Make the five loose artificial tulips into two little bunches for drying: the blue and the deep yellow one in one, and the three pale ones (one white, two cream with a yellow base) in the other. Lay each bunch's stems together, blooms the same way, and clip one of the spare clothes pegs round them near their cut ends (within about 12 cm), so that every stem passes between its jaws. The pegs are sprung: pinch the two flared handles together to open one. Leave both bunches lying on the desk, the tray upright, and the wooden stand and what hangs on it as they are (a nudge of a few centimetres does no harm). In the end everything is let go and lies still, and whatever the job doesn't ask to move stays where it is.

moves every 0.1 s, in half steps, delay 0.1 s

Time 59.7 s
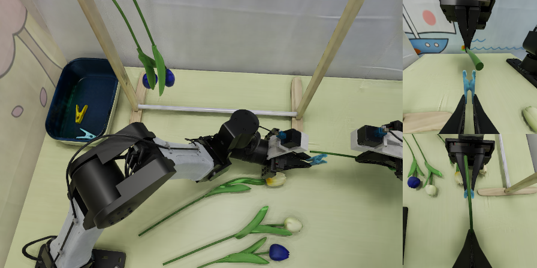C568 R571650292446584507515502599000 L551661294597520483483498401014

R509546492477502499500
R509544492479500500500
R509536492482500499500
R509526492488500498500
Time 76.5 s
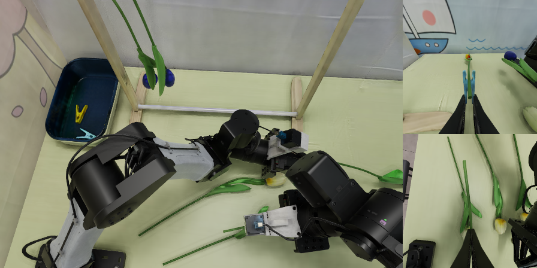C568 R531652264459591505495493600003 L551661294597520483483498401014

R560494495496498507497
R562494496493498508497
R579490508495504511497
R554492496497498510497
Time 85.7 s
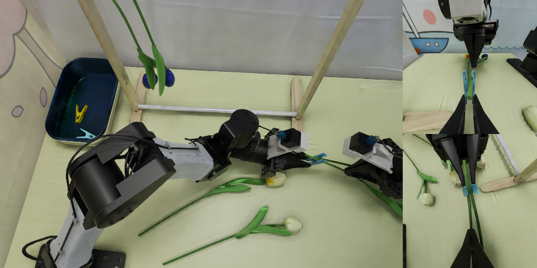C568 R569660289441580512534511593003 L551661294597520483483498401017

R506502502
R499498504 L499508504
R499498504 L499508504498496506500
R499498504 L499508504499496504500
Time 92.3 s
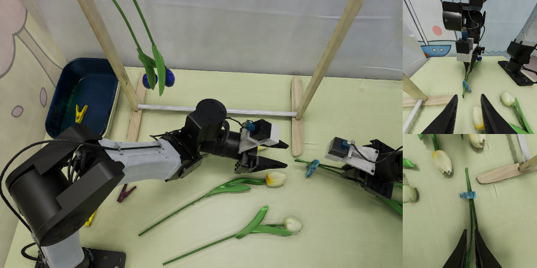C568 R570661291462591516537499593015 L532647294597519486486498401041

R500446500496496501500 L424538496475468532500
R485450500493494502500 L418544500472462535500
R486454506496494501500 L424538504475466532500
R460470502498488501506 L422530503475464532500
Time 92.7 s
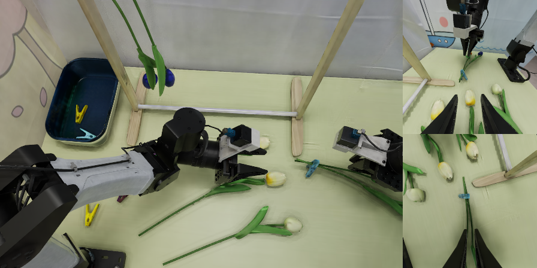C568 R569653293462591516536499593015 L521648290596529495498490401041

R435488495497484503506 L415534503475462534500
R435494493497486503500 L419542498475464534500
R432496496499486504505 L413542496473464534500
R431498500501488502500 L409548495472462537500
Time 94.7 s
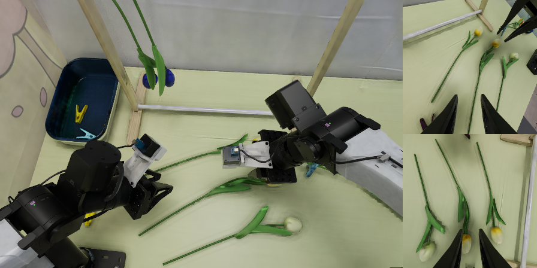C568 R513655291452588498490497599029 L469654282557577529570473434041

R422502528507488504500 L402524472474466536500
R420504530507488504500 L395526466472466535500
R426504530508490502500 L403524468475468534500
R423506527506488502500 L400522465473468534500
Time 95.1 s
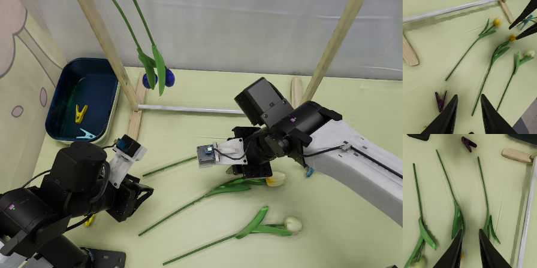C568 R501656293451587495482495598029 L457655280544584530581476447041

R420506528506488502500 L397522460472468535500
R428506530506490502500 L407518463475470534500
R425512525506488500500 L404520458472472535500
R422514524506486500500 L399518454470472537500
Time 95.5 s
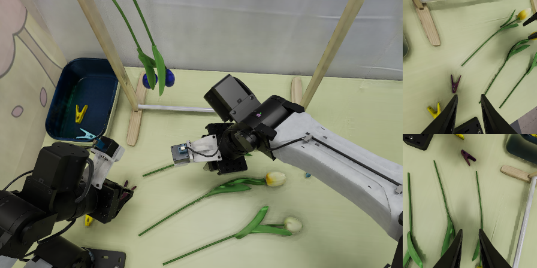C568 R490657295450587493475493597029 L447656278532590529590481461041

R430512524506488500500 L406516459473474534500
R444530527505492497500 L408516453473476534500
R460544528503496497500 L413516450472478531500
R467552532 L415512451472478531500
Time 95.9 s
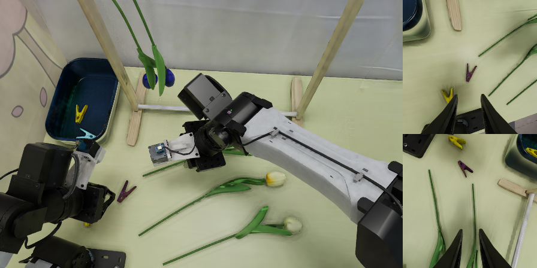C568 R480659297450586492470492595029 L436657277518595525597488477041

R475544526 L434508457475486526500
R480524523506498500500 L450518459478494523500
R483506522508498500500 L457524462480496519500
R485502523508498502500 L461530463480496517500
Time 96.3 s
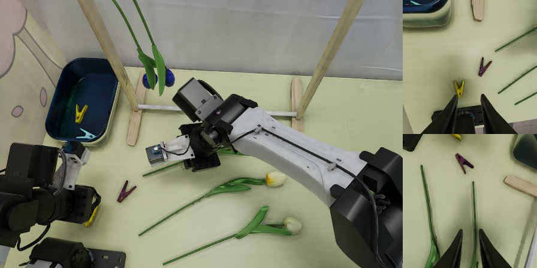C568 R478664298451587490470494595029 L429658276510597523598494484041

R488504519508498500500 L464534462481494515500
R491510516506498500500 L469534463481496515500
R491510516506498500500 L470530468481496513500
R491510516506498500500 L471528470483496514500
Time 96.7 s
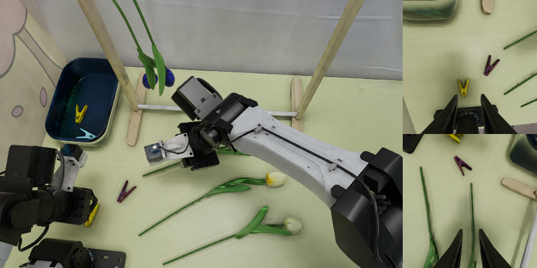C568 R478663299451587491470493595029 L427661275507598521599496485041

R491510516506498500500 L470530470481494513500
R491510516 L474526469484496512500
R493510515 L476522468484496510500
R496506511 L481516467484498510500
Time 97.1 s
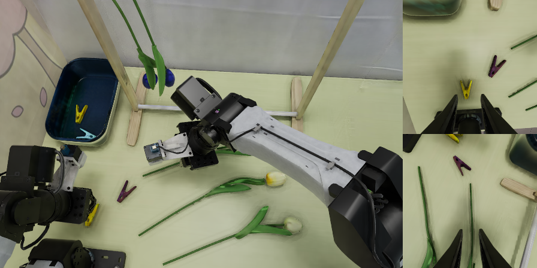C568 R477664300450586491469492595029 L425663275505598520599497487041

R498502508 L483514468484498510500
R498500506 L483514468484498510500
R500500506 L485514468484498510500
R501502504 L485514466485498508500
R501502504 L485514466483498507500
R501502504 L483514466483498507500
L485514466483498507500
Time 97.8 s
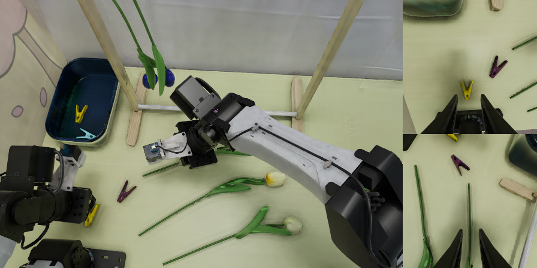C568 R477664300450586492469491595029 L425663275505598521599498487041

L485514466483498509500
R501502504 L485514466483498509500
L485514466483498507500
L485514466483498507500
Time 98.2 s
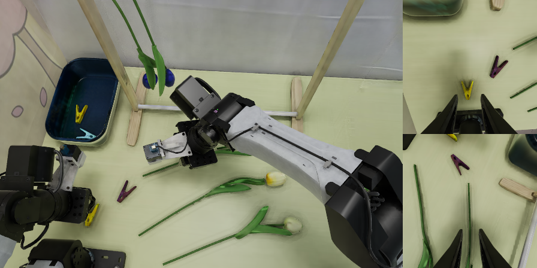C568 R477665300451587492469491595029 L425663275505598520599498487041

L485514466483498507500
L485514466485498508500
L485512466483498507500
L486514464483498507500
L486514464483496507500
L486514464483496507500
L486514464483496507500
L485512466483498507500
L486514464483498509500
L486514464483496509500
L486514464483496507500
L485514466483496507500
R506522502 L487532475483496507500
R511540505 L488548484483496507500
R514554509498498499500 L489558488483496507500
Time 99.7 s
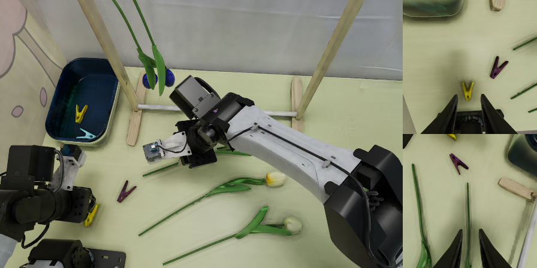C568 R476665301450586493469489594029 L425665276505598519599498487041

R519554506 L489546488487496509500
R516548503 L490536491489496507500
R516538503 L489532488491496508500
R512534502 L486534483489494509500
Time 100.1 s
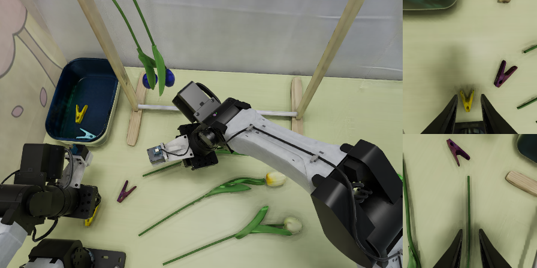C568 R477672301451587492467490594029 L425671278505598519599498487041

R511534499 L488534478487496509500
R513532500 L488530478487496509500
R513530498 L486528477487496509500
R513522498 L485522474487496509500
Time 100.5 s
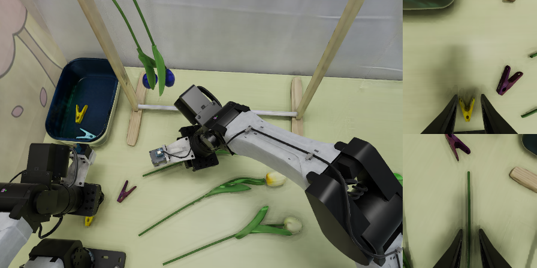C568 R477675302451587493467489594029 L425674279505598519599498487041

R513518498 L484516470487496509500
R512514495 L485514468485496508500
R512514495 L485514466485496508500
R512514493494500498470 L486514464483496507500
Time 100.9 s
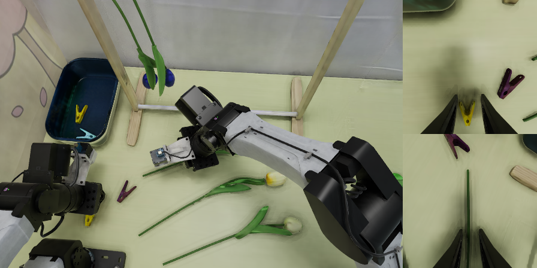C568 R477676302451587493467489594029 L426674280505598520599498487041

R514514494494500498470 L486514464483496507500
R512514493494500498489 L484514464483496507500
R512512493 L484514464483496507500
R512512493 L486514464483496507500
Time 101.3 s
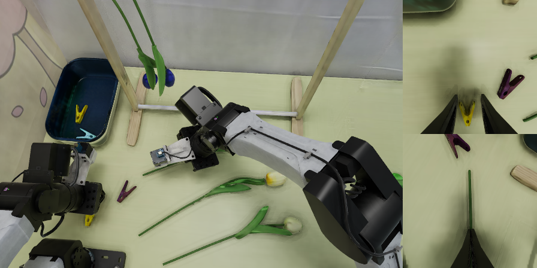C568 R477676302451587493467489594003 L426674280505598520599498487041

R512512493 L486514464483496507500
R512510495 L486520464484496510500
R512506495 L486524464484496510500
R511506493 L484524464483496507500
R510506495 L484520464483496507500
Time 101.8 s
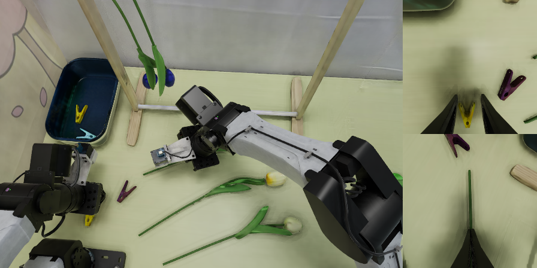C568 R478676303451587493467488594003 L426675280505598520599498487041

R508506494 L485516466485496508500
R507506492 L486514464485496508500
R507504492 L484514464485496508500
R507506492 L484514464483496507500
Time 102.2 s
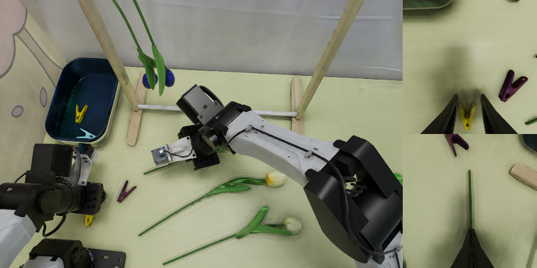C568 R478676303451587493467488594003 L426676280505598520599498487041

R507504492 L485516462483496507500
R507506492 L485516462483496507500
R507504492 L484514464483496507500
R507506492 L484514464483496509500
R507506492 L484514464483496509500
R507506492 L484512464485496508500
R507504492 L484512464485496508500
R507506492 L486512464483496507500
R507504492 L485514462483496507500
R507504492 L484514464483496507500
R507504492 L486512464485496508500
R507504492 L484514464483496509500
R507504492 L484514464483496507500
R505504491 L484514464483496507500
R504504493 L486512464485496508500
R504504493 L486512464485496508500
R504504493 L486514464483496507500
R504504493 L484514464483496507500
R504504493 L484514464483496507500
R504504493 L486510464485496508500
R504504493 L486506462485496508500
R504504493 L486504462483496507500
R504504493 L485506460483496509500
R504504493 L485506462483496507500
R504504493 L484506464483496507500
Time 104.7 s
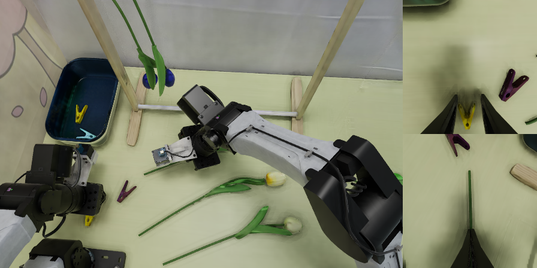C568 R478676303450587493466488593003 L426676280505598519599498487041

R504504493 L486506464485496508500
R504504493 L486506464485496508500
R506504494 L486506464485496508500
R504504493 L486506464483496507500
R504504493 L486508464483496507500
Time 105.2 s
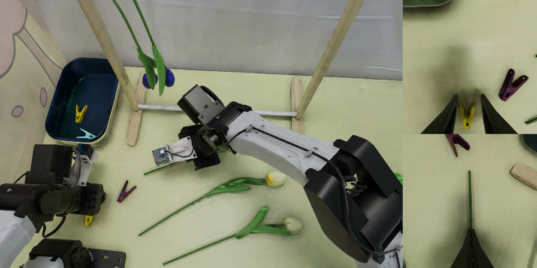C568 R478676303450586493466489593003 L426676280505598520599498487041

R504504493 L486508464483496507500
R504504493 L486506464483496507500
R504504493 L486506464483496507500
R506504494 L484506464483496507500
R504504493 L486506464483496509500
R504504493 L486508464483496509500
R504504493 L486506464483496507500
R504504493 L485506466485496508500
R504504493 L485506466485496508500
R504504493 L485506466483496507500
R504504493 L486506464483496507500
R504504493 L485506466483496507500
R504504493 L485506466485498508500
R504504493 L485506466485496508500
R504504493 L485506466485498508500
R504504493 L486506464483498507500
R504504493 L486506464483498507500
R504504493 L486506464483496507500
R504500495 L480508456480496511500
R504496495 L476508449475496513500
R503496497 L478508449477496514500
R503494497 L477506447475494513500
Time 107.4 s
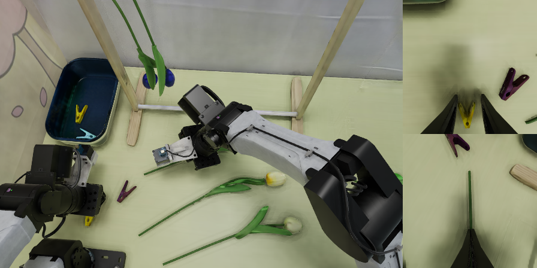C568 R478676303450586492466489594003 L425676279504598518599498488041

R501492498 L474504448476494516500
R501490498 L473504446474494515500
R501490498 L475504453477494514500
R500490500 L479502458479496513500
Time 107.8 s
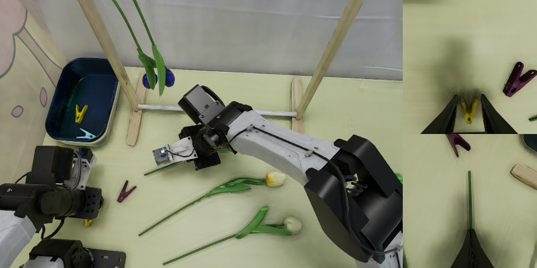C568 R478676302450586491466490594003 L424676276501599514599500488041

R499490502 L482500463482496511500
R499490504 L481500465484496510500
R496490505 L483506466484496510500
R493490508 L484512464484496510500
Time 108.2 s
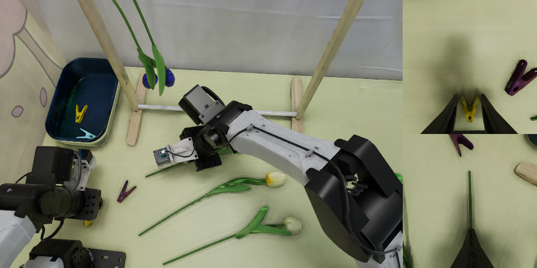C568 R479676301452587489466493594003 L424676276501599514599501489041

R492490512506502502498 L484516464484496510500
R491490514508502502498 L483516461484496510500
R491490514508502502498 L483516461483496509500
R491490514508500502498 L485512462483496509500
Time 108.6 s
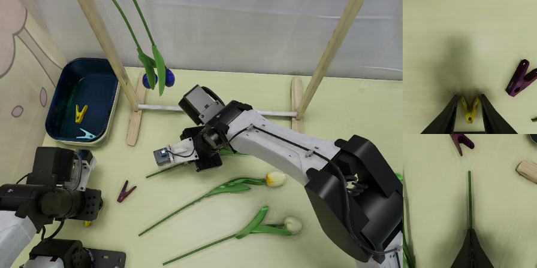C568 R479676301452587489467494594003 L424677276501599514599501489041

R491490514508500502498 L485512462483496509500
R491490514508500502498 L485510462483496509500
R490490512508500502498 L485510462483496509500
R490490512508500502498 L485510462483496509500
R491490514508500502498 L485510462483496509500
R493490515508502502498 L485510462483496509500
R491490514508500502498 L486510464485498508500
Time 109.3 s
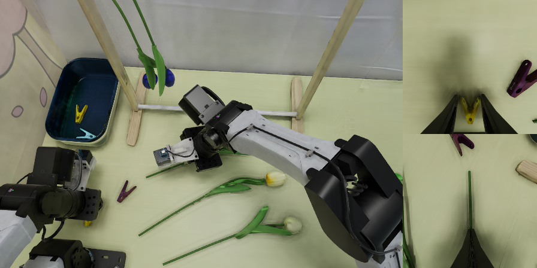C568 R479676301452587489467494594003 L423677276500599513599502490041

R491490514508500502498 L487508467486498506500
R491490514508500502498 L487508467486500506500
R491490514508500502498 L487510467486500506500
R491490514508500502498 L489510467486500506500
R493490515508502502498 L489508467486500506500
R494492513508502502498 L489508467486500506500
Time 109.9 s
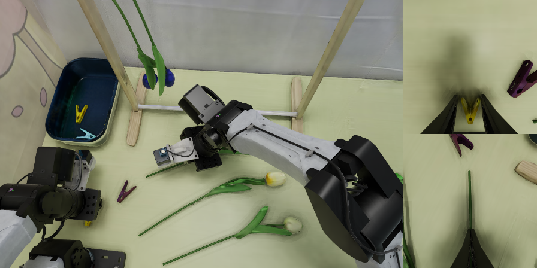C568 R479676301452587490467493594003 L423677276500599513599502490041

R495494511506500502498 L487508467486500506500
R495494509 L487508467486500506500
R496492507 L489508467486500506500
R496494507 L489510467486500506500
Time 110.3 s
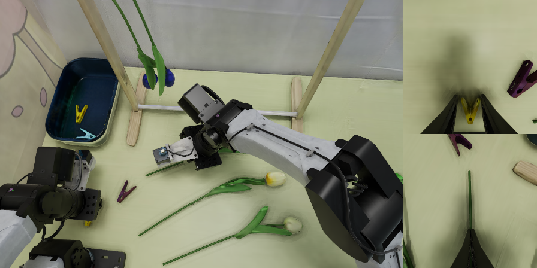C568 R479676302452587490467492594003 L423677276500599513599502490041

R496494507 L489510467486500506500
R496494507 L487508467486500506500
R496494507 L487510467486500506500
R494494506 L489508467486500506500
R494494506 L489510467486500506500
R496494507 L487508467486500506479
R496494507 L487508467486500506479
R496496507 L487508467488500507487
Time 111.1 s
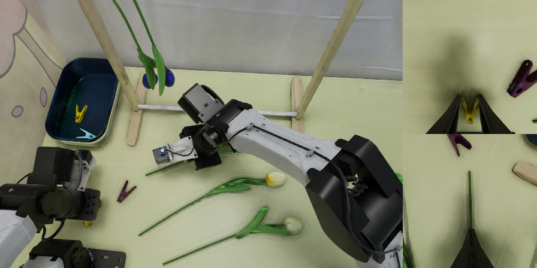C568 R479676302452587491467492594003 L423677276500599513599501490023

R496496505 L488508469488500507500
R496496505 L488508469488500507500
R496496505 L487510467485500508500
R496496505 L487510469488500507487
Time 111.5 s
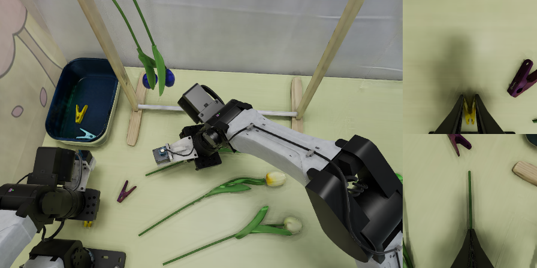C568 R479676302452587491467492594003 L423677276500599513599501490022

R496496505 L487508469488500507487
R496496505 L487508469488500507493
R496496505 L488508469488500507500
R496496505 L488508469488500507500
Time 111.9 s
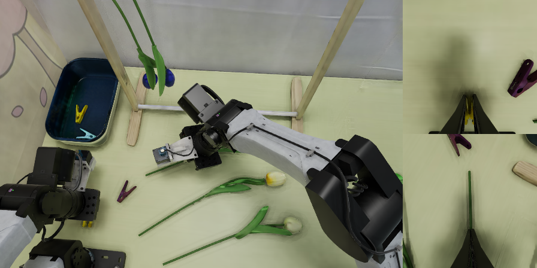C568 R479676302452587491467492594003 L423677275499599513599502490014

R497496503 L488508469488500507500
R497496503 L488508469488500507505
R497496503 L488510469488500507500
R500486500 L490480470488500507500
R503476497 L492450470488498507500
R504470495 L493432475488498505500
R506456494 L503420490492492500500
R507444490 L509424490489486496500
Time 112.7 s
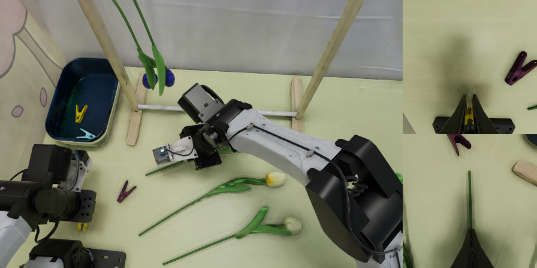C568 R479675302452587491467492594003 L422671274497599510599504490014

R510432488 L521446487480476490500
R510428486 L528464490476466484500
R511430485 L536482492473458479500
R511434485 L541484496474454477500
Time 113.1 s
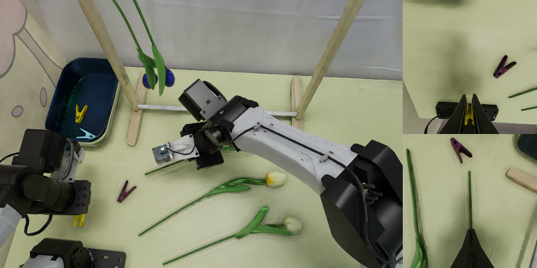C568 R481668301452587491467491594003 L425663275501600501600499504014

R512436483 L545480503476452476500
R512436483 L546478506479452475500
R512438483501500504498 L546478506479452475500
R509442486500502508498 L545480503477450474500
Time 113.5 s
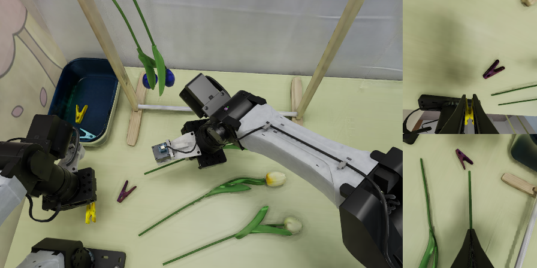C568 R482661299452587492467491594003 L430662276512599492596491526014

R506448487496504511498 L544478505474450475500
R504456489493504515498 L543478505474450475500
R504462489490504518498 L540476506475448473500
R504466489487506521498 L540476506475448473500
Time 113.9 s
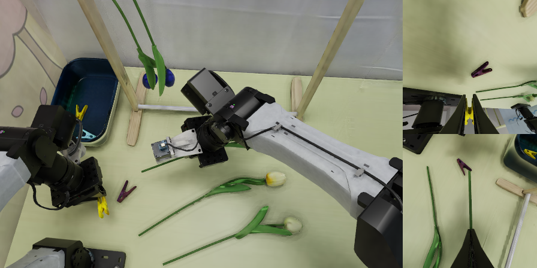C568 R482656299448585492469489594003 L436661279524596486587485548014

R504468487487506523498 L540476506475448473500
R500466487489504524498 L540476506475450473500
R495462488490504526498 L539476508473448473500
R495462488490504526498 L539476510473448473500
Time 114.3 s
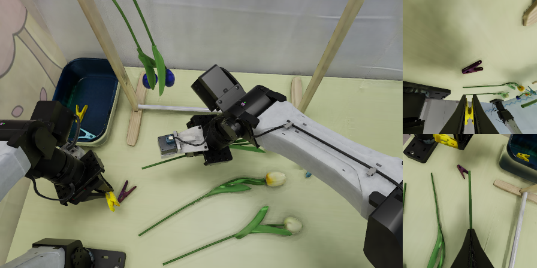C568 R483654299441580490473492596003 L441659280538591483571483568014

R498464487490504526498 L540476514473450473500
R498464487490502526498 L540476519475450473500
R496464486490502526498 L541476523475450472500
R496464486491502529498 L542476526475448472500
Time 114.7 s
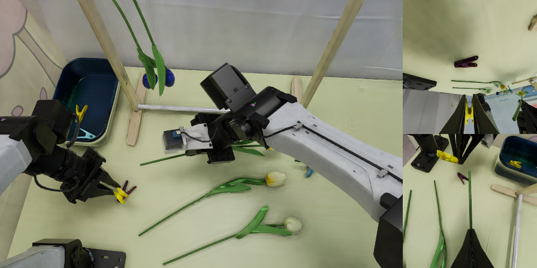C568 R483652299435575489475493597003 L445658282549585482555485582014

R498460487489502528498 L544478526475448472500
R500454487489502528498 L544480526473448471500
R500444494490502526498 L545482524471448470500
R502440494490502526498 L545486522470450468500
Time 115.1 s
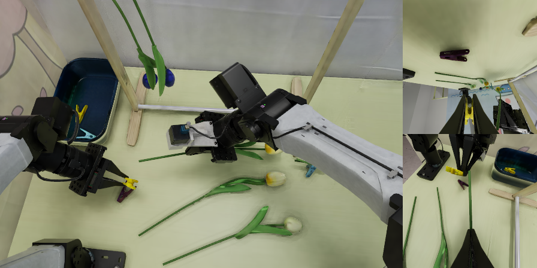C568 R483649299427567487479495598003 L450656287563577489530489595014

R498452493491500522498 L545486522470450468500
R495464490492500520498 L547486525470450468500
R488484486493498515498 L543494524475458472500
R486496483495498511498 L537498522480466475500
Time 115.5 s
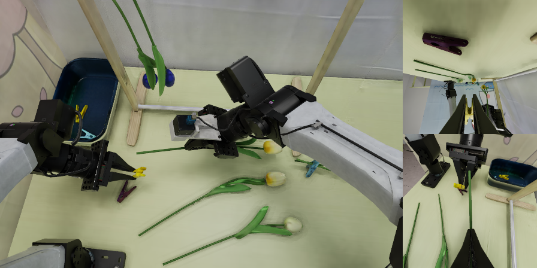C568 R483645300422562487481497598003 L455657290573568496506499600014

R486500483495498509498 L530498520487474479500
R490502484496498507498 L522494517491482483500
R489506482496498507498 L517490512494490486500
R485510481496496505498 L513488504495494488500
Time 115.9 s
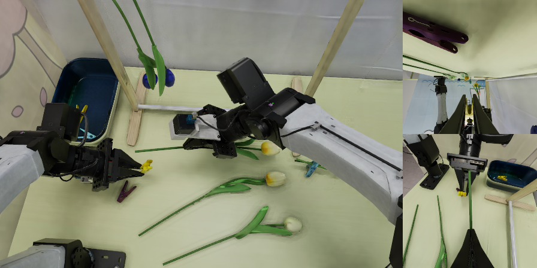C568 R482646300421560488482496598003 L457659293576565501496503600014

R484514478494496505498 L511490497495496490500
R483516480494496505498 L511492493494498492500
R487518481494496505498 L511490493494500492500
R491518483493498502498 L509490492494500492500
